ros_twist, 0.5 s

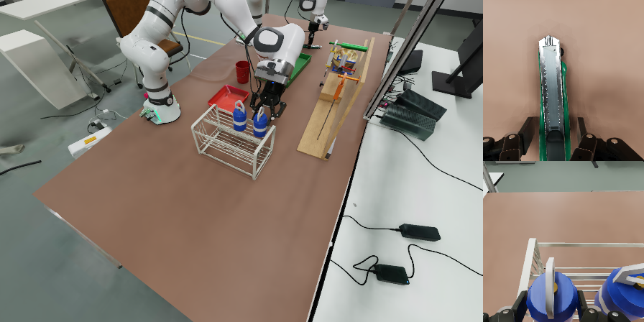R 578 -534 211, -1 -73 -68, -100 1 0, 62. L 437 641 14, 0 0 -100, 31 -95 0, 53. Camera 814 -1087 757, -30 51 -80, 87 50 -1

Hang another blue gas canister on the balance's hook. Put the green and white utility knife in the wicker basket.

right_twist: {linear: {x: -0.003, y: 0.051, z: 0.061}, angular: {x: 0.00, y: -0.01, z: 0.02}}
right_gripper: {position: 0.080}
left_twist: {linear: {x: 0.000, y: 0.000, z: 0.000}, angular: {x: 0.00, y: 0.00, z: 0.00}}
left_gripper: {position: 0.052}
